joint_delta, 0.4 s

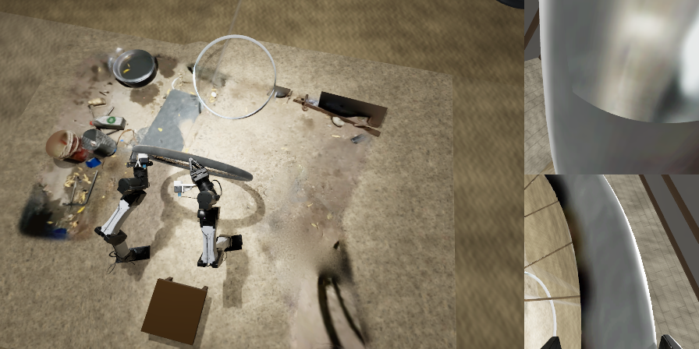R joints -12 77 106 -19 -34 -71, 366 -288 597, 91 39 15, -4 -27 96, 66. L joints -43 123 134 10 -40 53, 502 -13 525, 96 -3 28, 16 -77 -62, 27. Camera 63 -556 1414, 25 -3 -97, -12 -99 0

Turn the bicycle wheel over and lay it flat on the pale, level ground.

R523530526516536500499 L500501504486503509473
